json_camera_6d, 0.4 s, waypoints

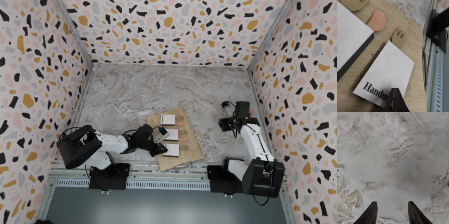R 306 60 976, -14 5 99, 95 -26 15, 44. L -16 205 944, 79 35 50, 37 38 -85, 0. Camera 960, 2 -50 -87
{"right": {"position": [0.306, 0.060, 0.976], "rotation": [-0.265, -0.964, 0.006, 0.954, -0.262, 0.149], "gripper": 0.044}, "left": {"position": [-0.016, 0.205, 0.944], "rotation": [0.487, -0.856, -0.175, 0.367, 0.382, -0.848], "gripper": 0.000}}

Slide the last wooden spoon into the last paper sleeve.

{"right": {"position": [0.416, 0.019, 1.017], "rotation": [0.278, -0.961, -0.012, 0.946, 0.276, -0.172], "gripper": 0.045}, "left": {"position": [-0.020, 0.205, 0.950], "rotation": [0.494, -0.855, -0.158, 0.398, 0.384, -0.834], "gripper": 0.000}}
